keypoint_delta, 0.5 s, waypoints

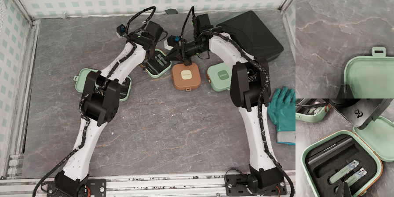R 65 850 515, -84 53 -7, -9 -2 100, 0. L -92 859 554, -41 77 49, 76 -1 65, 2. Camera 880, -2 93 37, 100 2 0

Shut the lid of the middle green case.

R501508499506509499506510499 L519508477461439537468439543
